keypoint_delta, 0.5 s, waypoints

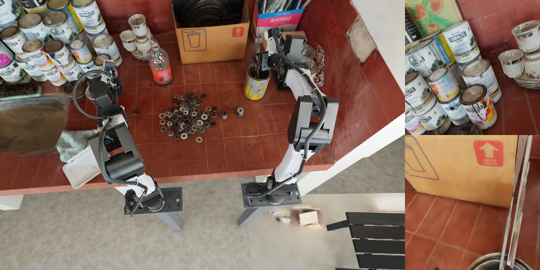R 223 673 731, -42 45 79, 90 14 40, 43. L -382 653 625, -28 4 96, 88 40 24, 3. Camera 902, -1 88 47, 100 2 0

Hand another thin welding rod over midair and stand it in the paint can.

R362447441423442409385438469 L550327490533500504539506511
